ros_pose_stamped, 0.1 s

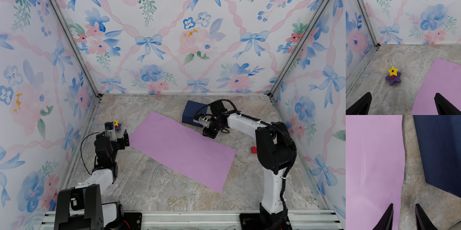R 429 -101 38, 27 31 -91, 86 -50 9, 31. L 357 352 142, 96 9 -27, 8 -100 -4, 92. Camera -123 75 874, 63 0 -78, 1 -100 0
right_pose: {position: {x: 0.4289, y: -0.1009, z: 0.0381}, orientation: {x: -0.842, y: -0.497, z: -0.200, w: 0.066}}
right_gripper: {position: 0.0309}
left_pose: {position: {x: 0.3569, y: 0.3517, z: 0.1422}, orientation: {x: -0.797, y: -0.021, z: -0.603, w: 0.039}}
left_gripper: {position: 0.0916}

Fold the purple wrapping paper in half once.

right_pose: {position: {x: 0.4270, y: -0.1015, z: 0.0268}, orientation: {x: -0.843, y: -0.495, z: -0.200, w: 0.066}}
right_gripper: {position: 0.0300}
left_pose: {position: {x: 0.3569, y: 0.3517, z: 0.1422}, orientation: {x: -0.797, y: -0.021, z: -0.602, w: 0.039}}
